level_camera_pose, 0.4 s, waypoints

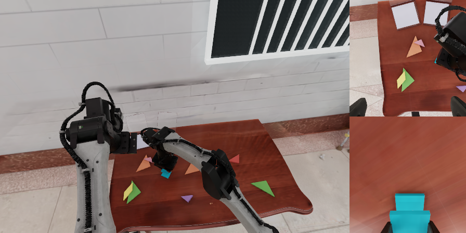R -60 778 422, 0 100 1, 91 1 -42, 37. L -203 516 368, -1 89 46, 100 0 2, 94. Camera 824, -2 71 70, 100 2 0
R485695355500600501591501458037 L449629342499589546600500502094

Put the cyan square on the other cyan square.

R485697355500600500591500458033
